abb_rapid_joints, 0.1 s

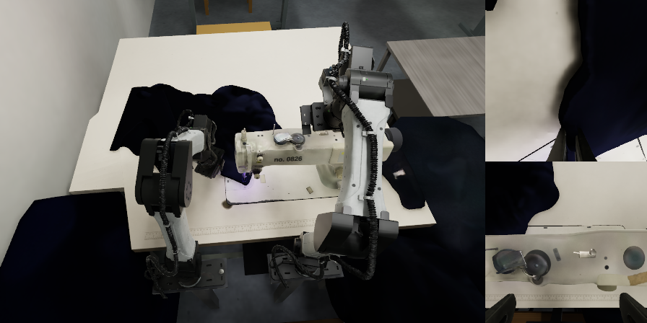R joints -14 78 98 -85 -6 -12, 274 -216 306, 45 0 -89, 0 -100 -1, 94. L joints -9 104 61 -37 14 -67, 336 72 22, 13 -27 -95, 82 -50 26, 9. Camera -168 22 838, 55 -4 -84, -8 -100 -1
T_ROB_R: MoveAbsJ [-13.8,77.9,98.4,-84.5,-6.2,-12.1], vmax, fine, tool0;
T_ROB_R: g_MoveTo 94.0;
T_ROB_L: MoveAbsJ [-8.6,104.0,61.0,-36.7,14.3,-67.3], vmax, fine, tool0;
T_ROB_L: g_MoveTo 8.8;

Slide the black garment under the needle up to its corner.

T_ROB_L: MoveAbsJ [-8.7,104.2,60.7,-36.7,13.7,-66.7], vmax, fine, tool0;
T_ROB_L: g_MoveTo 0.0;
